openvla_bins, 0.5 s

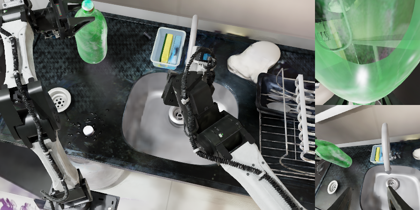R 56 -70 804, -16 -58 80, 94 15 30, 53. L -186 -251 893, 92 -27 28, -33 -93 16, 44. Camera 1029, 0 -41 -91

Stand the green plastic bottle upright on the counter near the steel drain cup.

128 129 129 127 128 128 147 109 125 128 111 136 114 0
